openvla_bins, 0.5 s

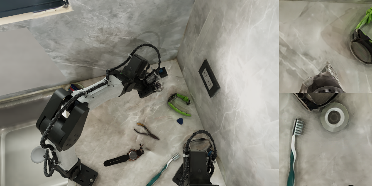R 170 285 669, 15 21 97, 80 54 -24, 37. L 65 -27 858, 62 11 77, 30 88 -37, 36. Camera 864, 0 -38 -93

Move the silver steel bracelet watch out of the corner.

128 128 128 128 128 128 104 144 199 95 126 122 141 84
